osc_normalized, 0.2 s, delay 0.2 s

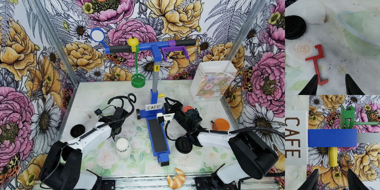R 377 -79 208, 85 52 1, 0 0 100, 49. L 299 271 90, 48 43 -76, 70 -72 3, 48. Camera -109 72 860, 64 -2 -77, -3 -100 0

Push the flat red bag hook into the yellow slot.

[0.000, 0.000, 0.000, 0.000, 0.000, 0.000, -0.05, -0.022, 0.002, -0.028, -0.014, 0.011, 0.044, 0.00]
